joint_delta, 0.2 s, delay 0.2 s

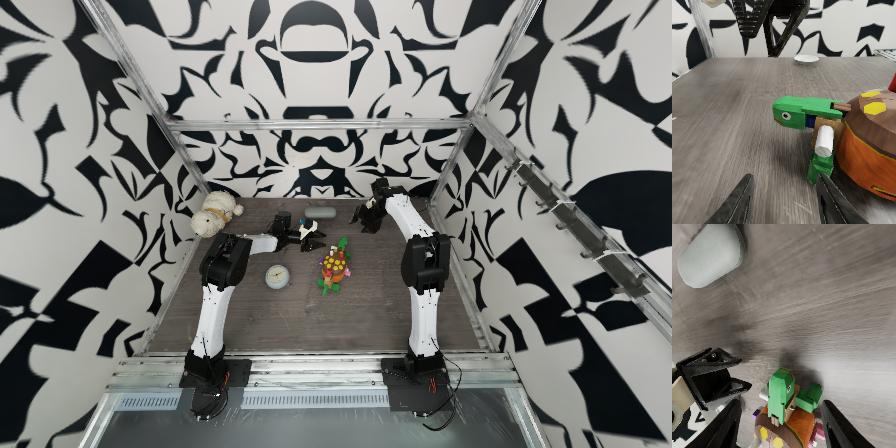R joints 9 127 118 -64 -26 33, 477 -154 128, 17 47 -86, -29 -81 -50, 59. L joints -18 139 88 20 69 31, 455 -11 60, -1 -98 -21, -100 1 0, 44. Camera -54 -57 801, 63 -1 -78, -1 -100 1

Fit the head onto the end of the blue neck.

done
